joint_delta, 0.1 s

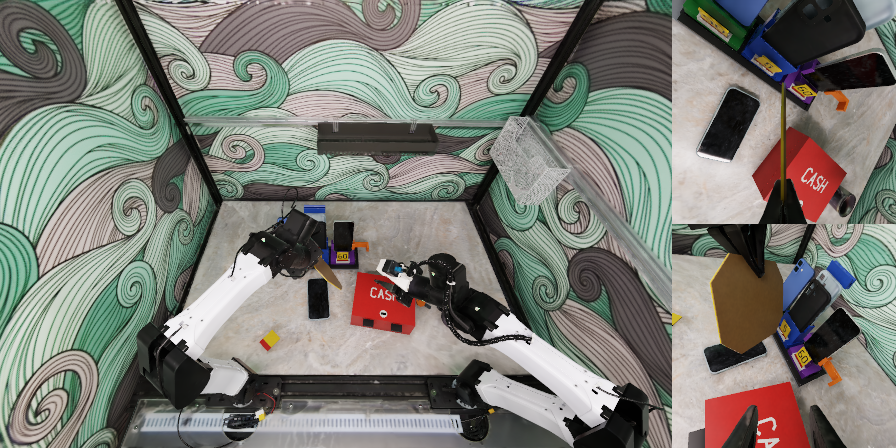R joints 38 56 44 -15 -15 -28, 237 -67 248, 54 73 -43, 84 -43 33, 36. L joints -32 80 78 -57 -2 -71, 293 123 233, 46 -26 -85, 50 -72 48, 3. Camera -120 60 894, 64 0 -77, 0 -100 1

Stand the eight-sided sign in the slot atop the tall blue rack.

R575570519651604515499 L542579592422548348497
